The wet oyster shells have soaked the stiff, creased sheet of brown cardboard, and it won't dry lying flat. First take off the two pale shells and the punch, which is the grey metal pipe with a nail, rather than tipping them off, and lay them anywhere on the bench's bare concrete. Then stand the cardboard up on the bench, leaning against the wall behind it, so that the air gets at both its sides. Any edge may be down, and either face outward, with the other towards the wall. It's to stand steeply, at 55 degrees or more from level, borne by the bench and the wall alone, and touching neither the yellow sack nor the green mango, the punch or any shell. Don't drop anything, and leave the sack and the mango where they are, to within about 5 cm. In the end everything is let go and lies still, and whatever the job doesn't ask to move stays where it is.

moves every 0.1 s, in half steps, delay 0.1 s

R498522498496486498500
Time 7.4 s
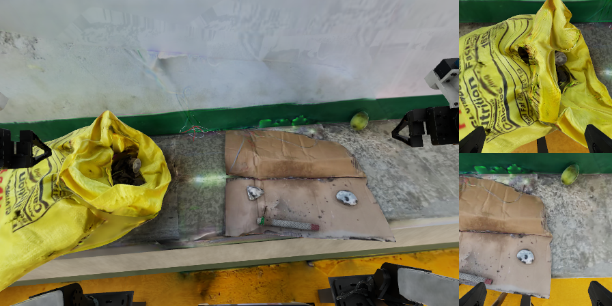C556 R597594327497587549600500507094 L396594315498588548600499507095

R494544498490472495500
R490562495486458493500
R488562495486452493500
R486562497488448495495
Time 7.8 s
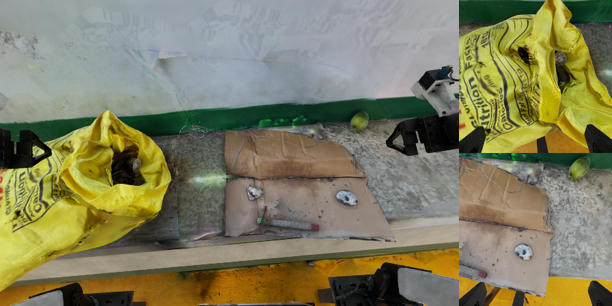C556 R597601326494590543598498519094 L396594315498588548600499507095

R484564499488446495495
R484566499486446495495
R484566497486446495500
R484566497486446495500
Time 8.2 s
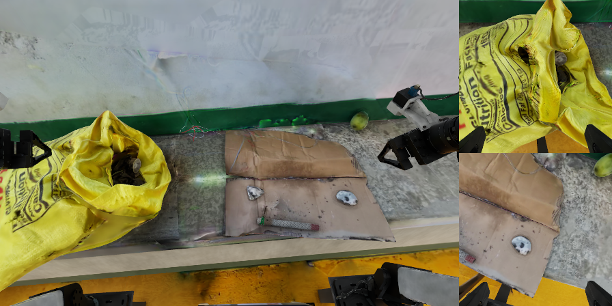C556 R596612326488594533591497542089 L396594315498588548600499507095

R484566493486446497500
R482566493486444497500
R482566493486444497500
R482566491486444497494
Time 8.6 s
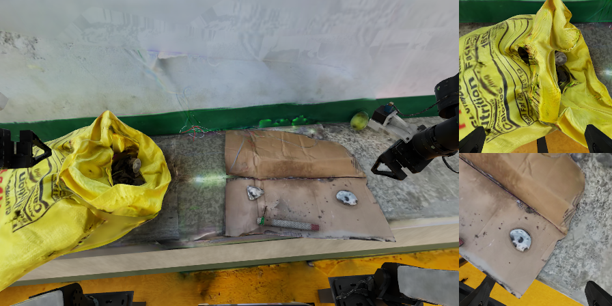C556 R595623326485596522578498562088 L396594315498588548600499507095

R480566491484444497494
R481566489484444497495
R483568487482446495500
R487570485482446493500
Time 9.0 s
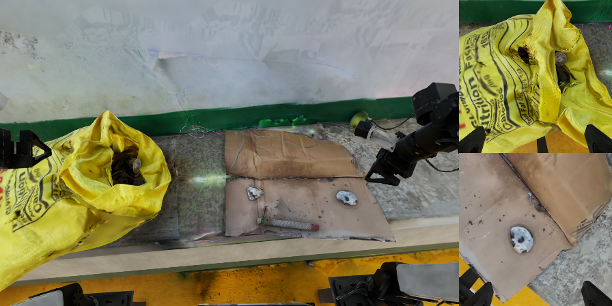C556 R594633326483598512560501580082 L396594315498588548600499507095

R489570485480446493500
R491564484482448493500
R493556484482454493500
R493546482484460495500
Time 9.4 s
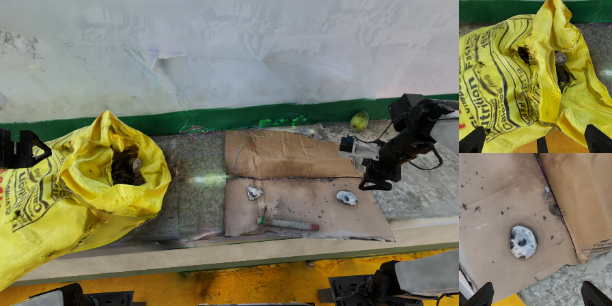C556 R592644326485599500539506592081 L396594315498588548600499507095

R495530484488472497500
R495526480488476497494
R495524480488480497494
R493526478486480499500
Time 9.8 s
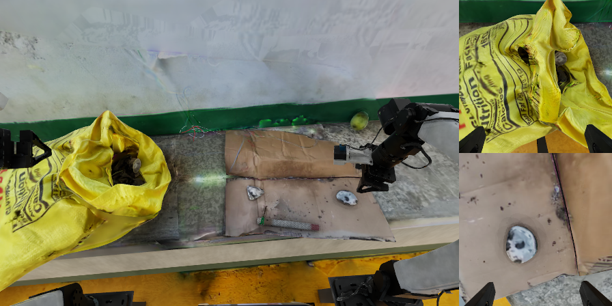C556 R592648327488599497527507596078 L396594315498588548600499507095

R495526478484482499500
R495526476484482499500
R493524476484482497500
R493522476484482499500
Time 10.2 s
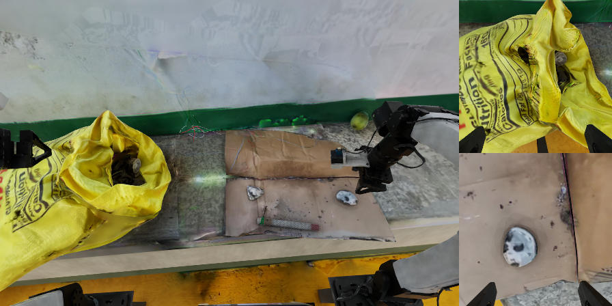C556 R592651327489599494520508598076 L396594315498588548600499507095

R495516476486486499500
R497510476488492499500
R497506476488494499500
R495504474488496501500
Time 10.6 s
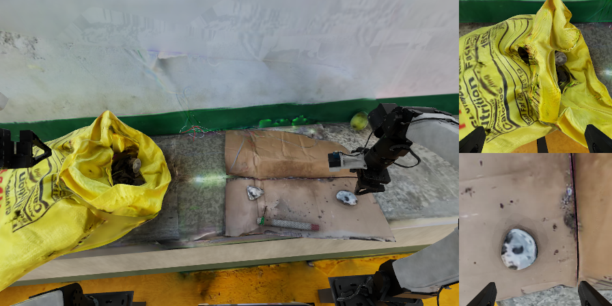C556 R591653327491599492516509598076 L396594315498588548600499507095

R495504474488496501500
R495504474488496501500
R495504476488496501500
R495504476488496501500
R495504476488496501500
R495504476488496501500
R495504474488496501500
R495504476488496501500
R495502478490496501500
R495502480490498501500
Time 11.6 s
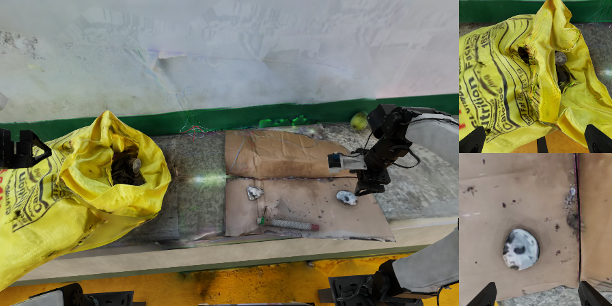C556 R591654326491599491515510598076 L396594315498588548600499507095

R497502480490498501500
R497502482490498501500
R497502482492498502500
R497500482492500502500
R497500482492500502500
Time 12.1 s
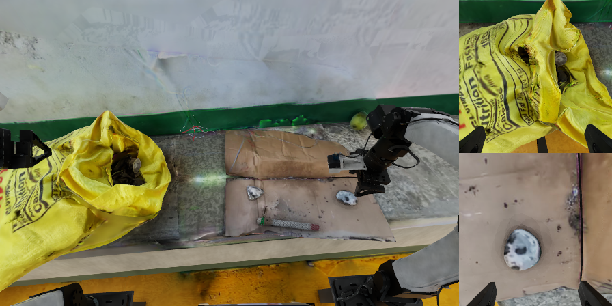C556 R591654326491599490514511598076 L396594315498588548600499507095

R497500484492500502500
R497500484492500502500
R497500484492500502500
R497500484492500502500
R497500484492500502500
R497500486494500502500
R497500490
R498500494
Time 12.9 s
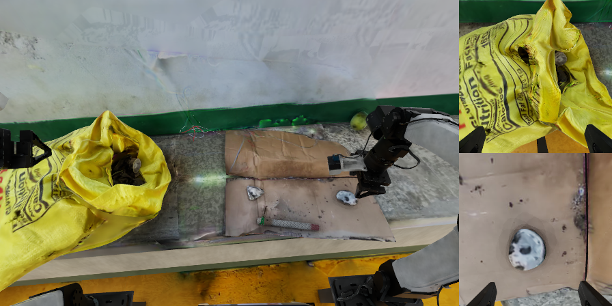C556 R591654325491599488514513598076 L396594315498588548600499507095

R498500494
R498500496
R496506494498496500500
R496510494498494502500
R496516492500490502500
R496518494500488502500
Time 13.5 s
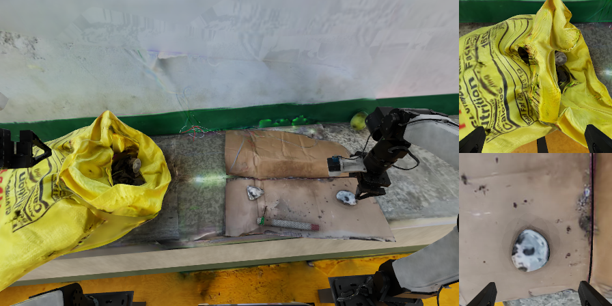C556 R591655323491599486512515598076 L396594315498588548600499507095

R496520498502488502500
R498518504506488502500
R498520506506488502500
R498518506506488502500
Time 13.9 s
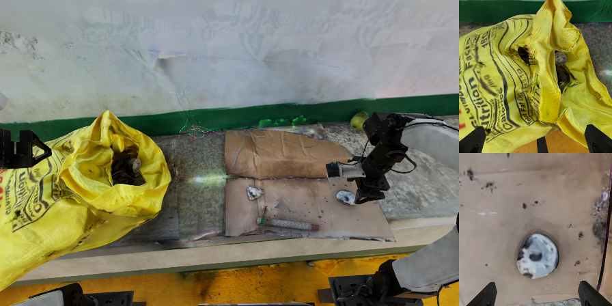C556 R590657321491598484507517598076 L396594315498588548600499507095

R498518508506490502500
R496520508506490502500
R496520506506492502500
R496520506506492502500
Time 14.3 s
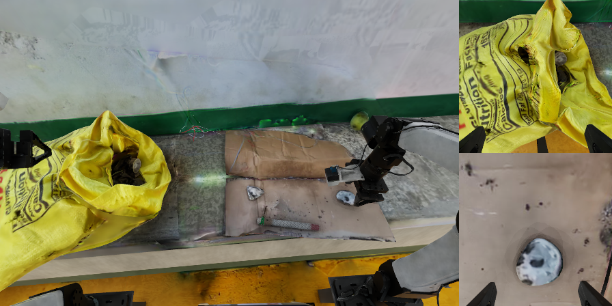C556 R590660320491598484503516599076 L396594315498588548600499507095

R496520508506492502500
R495520510506492502500
R496522508506494502500
R496520508506494502500
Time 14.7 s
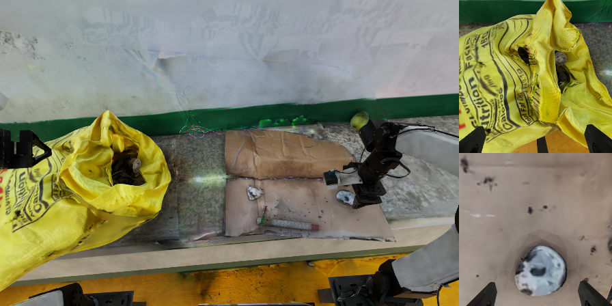C556 R590663320491598484499516599076 L396594315498588548600499507095

R496518506506494502500
R496518508506494500500
R496520508504496500500
R496522508
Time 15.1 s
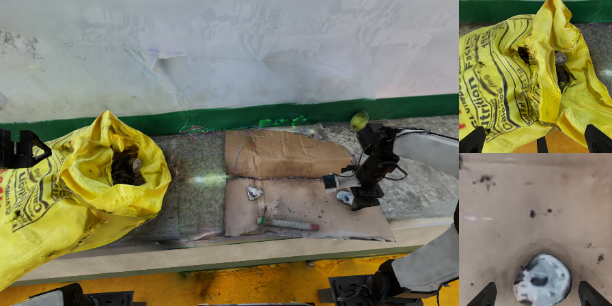C556 R590666319491598484497516599076 L396594315498588548600499507095

R498522508
R498520508
R500500500500500500500
hold
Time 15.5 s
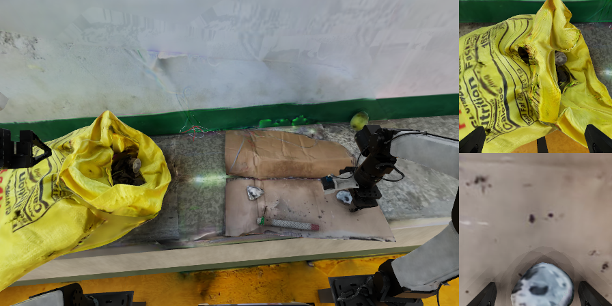C556 R589667319491598483497516599076 L396594315498588548600499507095

R500498500
R500496500
R500494500
R500494500
R500496506502500500500
R499498510506500502500
R499498510506500502495
R499498510506500500495
R500498508506500500492
R500498508506500502492
R500498508504500502492
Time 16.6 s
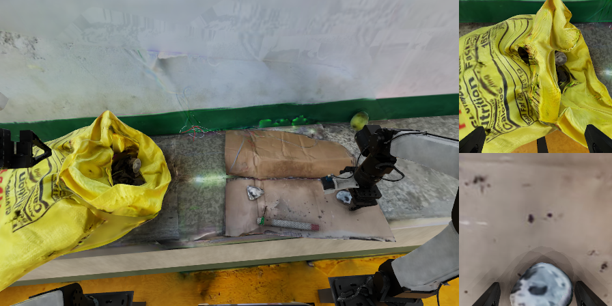C556 R589667319491598484496516599067 L396594315498588548600499507095

R500498508504500502492
R500498508504500500492
R500498508504500500492
R500498508504500502492
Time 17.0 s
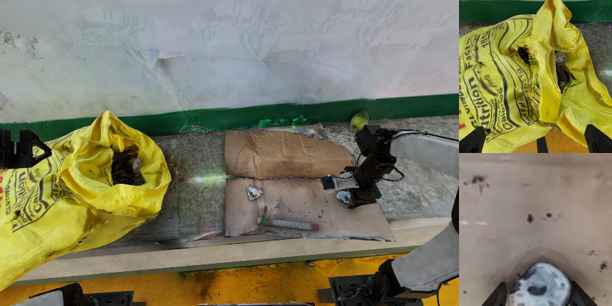C556 R589667319491598484496516599056 L396594315498588548600499507095

R500498508504500502492
R500498508504500500492
R500498508504500500492
R500498508504500500495
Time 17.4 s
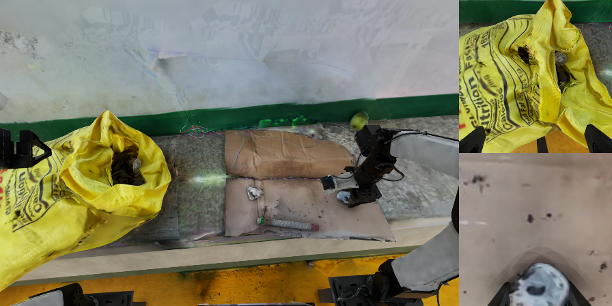C556 R589667319491598484496516599050 L396594315498588548600499507095

R500498508504500500495
R500472508504500500506
R500446508
R500422508
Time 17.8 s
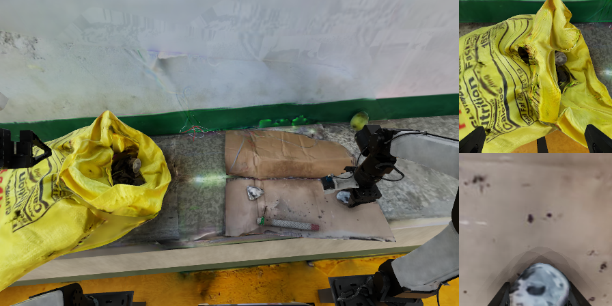C556 R589667319491598484496516599050 L396594315498588548600499507095

R500406506
R498426498
R499454490
R499478488
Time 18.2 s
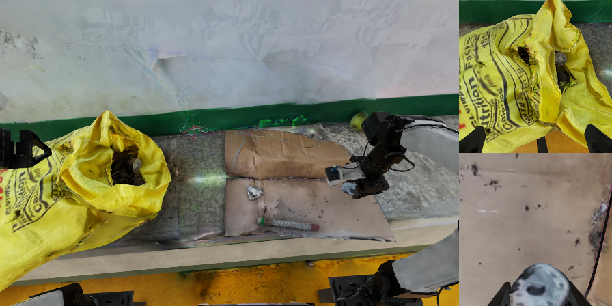C556 R590657322491599487496513599050 L396594315498588548600499507095

R498484494
R498486498
R500486500
R500486502
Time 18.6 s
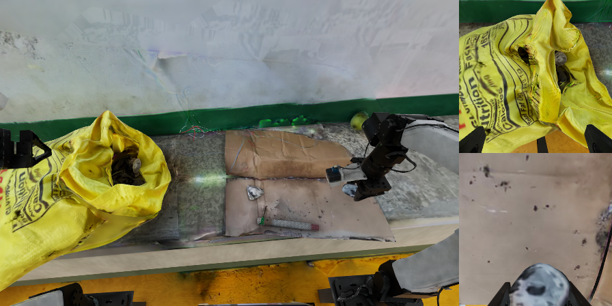C556 R590656320491598484496515599050 L396594315498588548600499507095

R500486502
R500486502
R500486502
R500486502
R500486504
R500488504
R500490504
R500494502
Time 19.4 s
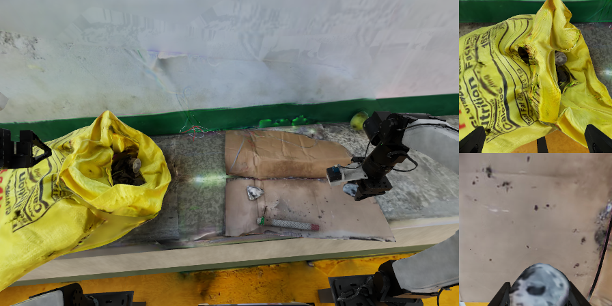C556 R590655320491598485496515599050 L396594315498588548600499507095

R500496502
R500496504
R500496504
R500496504
R500496504
R500496504
R500496504
R500496502
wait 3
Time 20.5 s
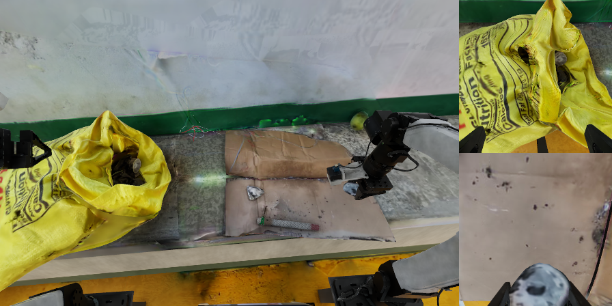C556 R590654320491599486496514599050 L396594315498588548600499507095

hold
R525502513500510500500
R553504527502518498500
R570506534502522498500
R580514536498526498500
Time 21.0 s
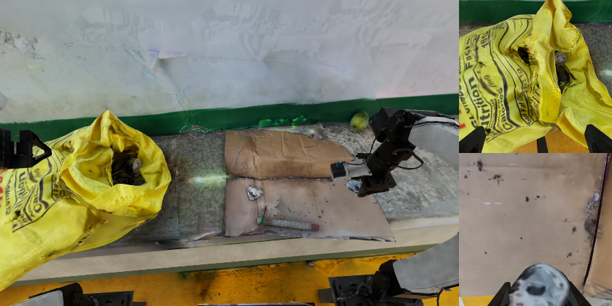C556 R593653323490599489501511599050 L396594315498588548600499507095

R580520534496524498500
R578520532496524496500
R580520532496524496500
R582520532494524496500
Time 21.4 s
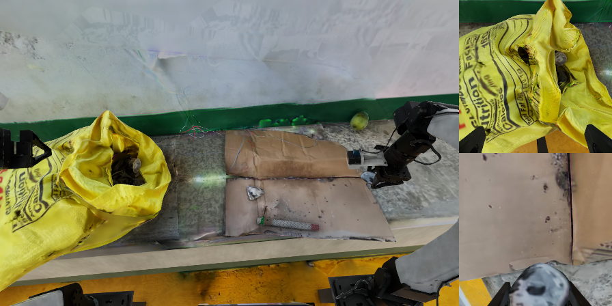C556 R606653329489599492516510598050 L396594315498588548600499507095

R580522532494524496500
R583528528494528496500
R581534524494532496500
R567534519492530496500
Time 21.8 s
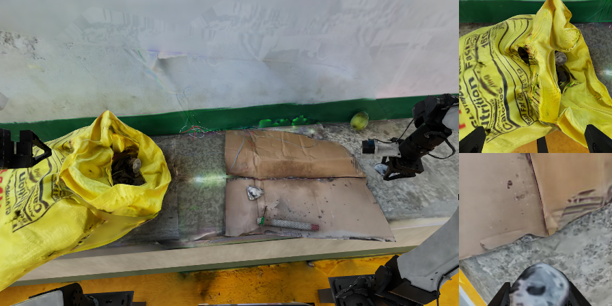C556 R618654336490599495528508596050 L396594315498588548600499507095

R551550513492520498500
R536560508494512498500
R528564505494508498500
R524564505496506498500
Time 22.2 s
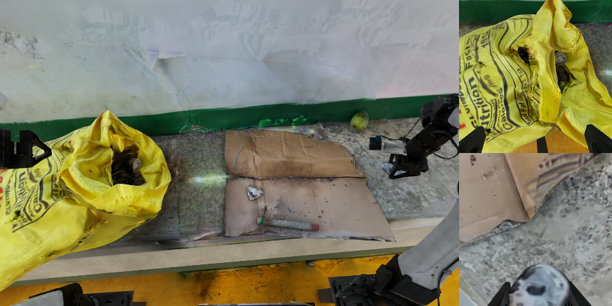C556 R625658339490599494536509593050 L396594315498588548600499507095

R516562501496504498500
R512560497
R510556493496504500500
R510554493494504500500
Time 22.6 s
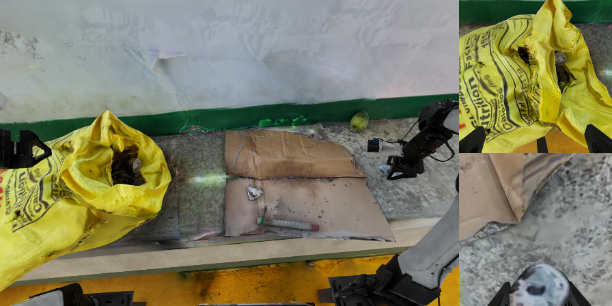C556 R627663340491599495537509592050 L396594315498588548600499507095

R510548493494504500500
R508548492494504500500
R507548490494504500500
R507550488494504500500
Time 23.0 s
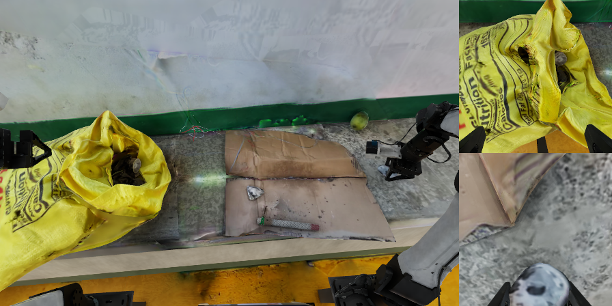C556 R627665340491599495537508592050 L396594315498588548600499507095

R507546488494504500524
R507540488494504500524
R507536490494504500514
R507534488494504500500
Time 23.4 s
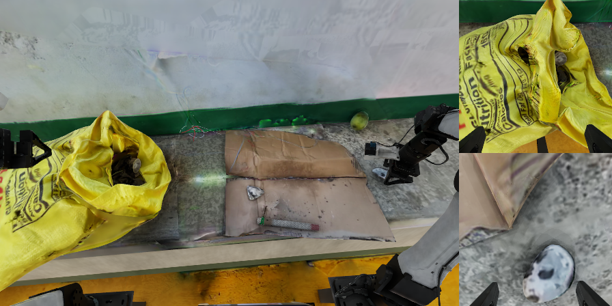C556 R627667340491599495537508592072 L396594315498588548600499507095

R507534488492504500500
R505534486492504500500
R505534486492504500500
R505534486492504500500
R505534486492504500500
R505534486494504500500
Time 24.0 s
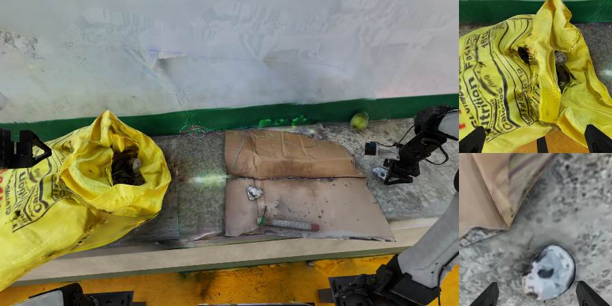C556 R627668340491600495537508592072 L396594315498588548600499507095

R505530488494504500500
R504518494
R506508498
R504508498
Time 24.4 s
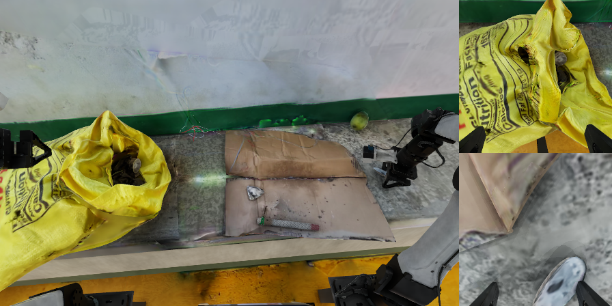C556 R627671339491599493538510592072 L396594315498588548600499507095

R504508498
R504508498
R504508498
R504508498
R504506496
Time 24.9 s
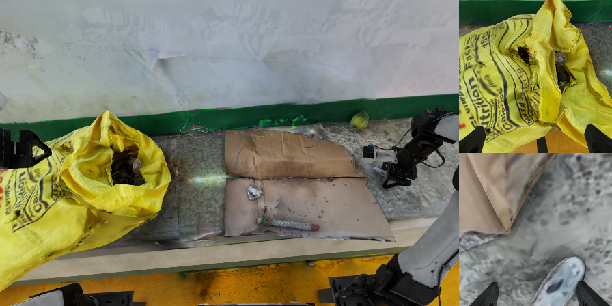C556 R627671339491599493538509592072 L396594315498588548600499507095

R502504496
R500504494
R500504496
R500504496
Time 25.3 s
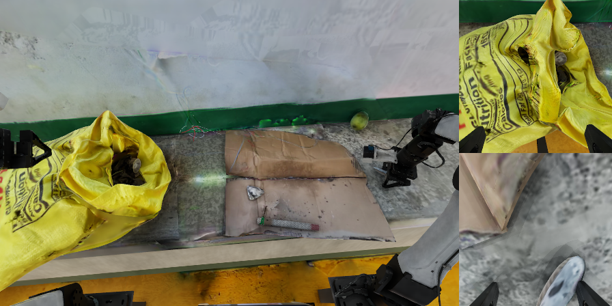C556 R628671339492599494539509592072 L396594315498588548600499507095

R500502494
R498502494
R498502494
R498502494
R500502494
R498502494
R498502494
R498502494
R498458494
R498414494
R471386484498498502500
R447372477502496500500
R420394462504492500495
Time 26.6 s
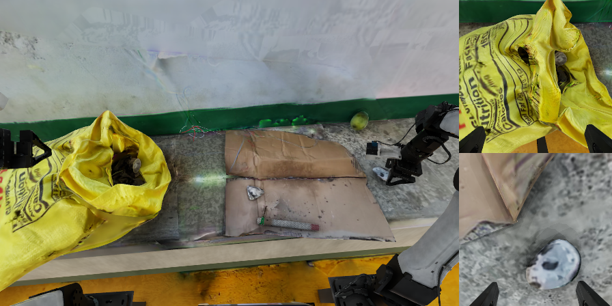C556 R627664338491599491539511591072 L396594315498588548600499507095

R404426459502490502495
R400460453500490504500
R406476457500492504500
R410476463504494504500
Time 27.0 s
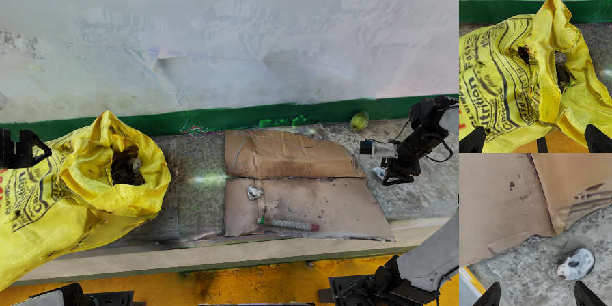C556 R614655332492599490534512593068 L396594315498588548600499507095

R409470471508494502500
R409470475510496503495
R407472475510496505495
R409474475510496505495
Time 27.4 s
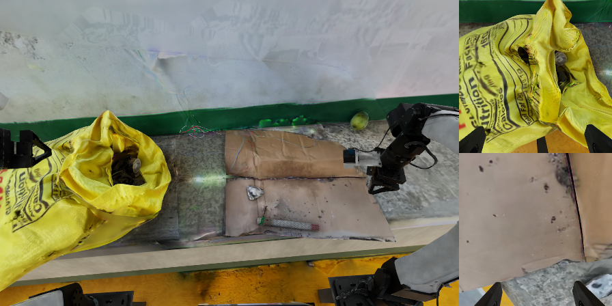C556 R601653325493599488530513595065 L396594315498588548600499507095

R409476475512496505493
R407476473512496507494
R407476473512498507500
R407476475510498507500
